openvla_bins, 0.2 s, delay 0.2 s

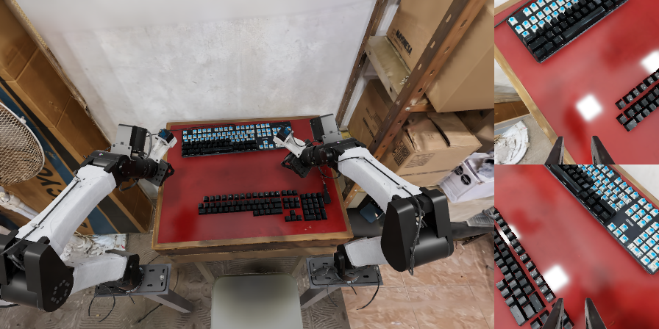R 124 -9 861, -54 12 84, 55 -70 45, 22. L -242 16 834, 29 7 95, 85 44 -29, 26. Camera 853, -1 -54 -84

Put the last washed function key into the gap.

128 128 128 128 128 128 55 128 128 128 128 128 128 72
